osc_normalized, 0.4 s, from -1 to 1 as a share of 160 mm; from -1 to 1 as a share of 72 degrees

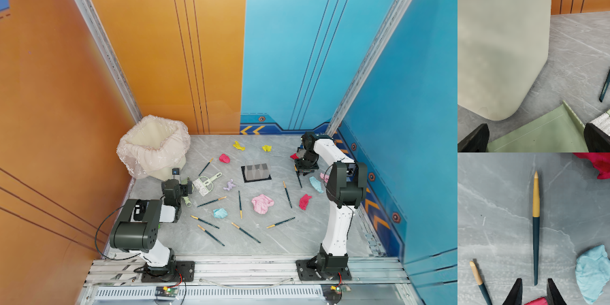R 417 -313 55, 0 1 -100, 2 -100 -1, 25. L 381 317 56, 89 13 -44, 10 -99 -11, 92. Camera -121 64 867, 65 0 -76, -1 -100 -1

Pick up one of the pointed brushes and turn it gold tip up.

[0.004, -0.001, 0.001, 0.000, 0.000, 0.003, 0.48, 0.000, 0.000, 0.000, 0.000, 0.000, 0.000, -1.00]
